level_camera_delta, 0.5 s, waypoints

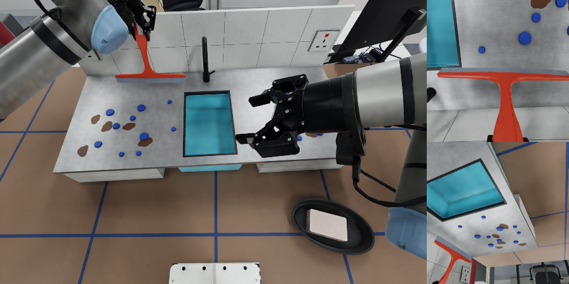R 55 303 215, -75 60 27, -34 0 -94, 87. L -222 365 575, 0 97 26, -100 0 1, 35. Camera 700, -1 87 49, 100 1 0

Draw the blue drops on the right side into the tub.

R500500500500500500499 L614488394497570493465
